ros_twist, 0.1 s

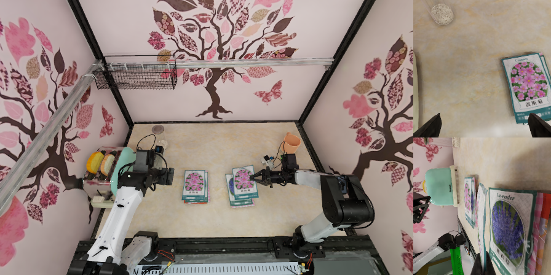R 285 -151 84, 17 91 -38, 0 -39 -92, 3. L 270 266 177, 58 -12 -81, -19 -98 1, 91. Camera -129 73 881, 65 -1 -76, -2 -100 -1

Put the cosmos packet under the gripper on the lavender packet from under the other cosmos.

right_twist: {linear: {x: -0.001, y: 0.001, z: -0.008}, angular: {x: 0.00, y: 0.00, z: 0.00}}
right_gripper: {position: 0.000}
left_twist: {linear: {x: 0.000, y: 0.000, z: 0.000}, angular: {x: 0.00, y: 0.00, z: 0.00}}
left_gripper: {position: 0.092}
